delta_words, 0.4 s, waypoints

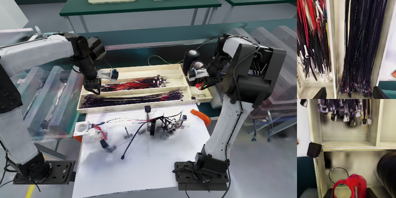R 280 511 463, -20 98 2, -10 -4 99, 42. L -250 482 417, 1 100 3, 13 3 -99, 60. Camera 607, 0 81 59, 100 0 0

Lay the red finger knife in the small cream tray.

R left 1 up 1 tipaway 0 close 4 L right 8 down 18 near 4 tipnear 2 cw 1 tipleft 1 close 1
